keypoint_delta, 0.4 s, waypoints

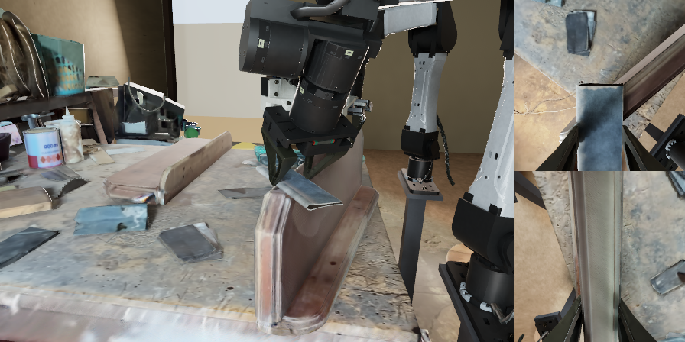R 185 181 825, -11 97 -23, -91 -1 41, 37. L 48 153 495, -21 89 41, 89 0 45, 51. Camera 354, 0 29 96, 100 0 0

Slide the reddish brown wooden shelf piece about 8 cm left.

R500496497484498499508498488 L498460500489500495507499504
